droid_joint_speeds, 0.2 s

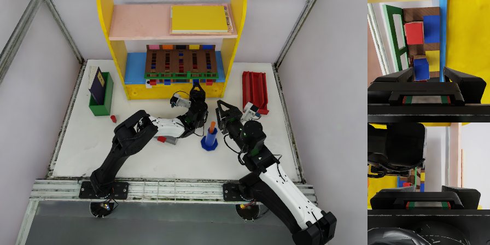R joints 31 34 28 3 3 90, 255 -162 285, 89 46 -5, 4 3 100, 45. L joints -56 129 81 43 -56 -92, 427 -85 175, 100 0 -3, -3 4 -100, 49. Camera -198 -24 969, 49 -1 -87, 1 -100 1

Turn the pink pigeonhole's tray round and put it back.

[0.71, 0.68, -0.04, 0.74, 0.85, 0.02, 0.51, 0.01, -0.59, -0.89, 0.30, 0.27, 0.02, 0.39]
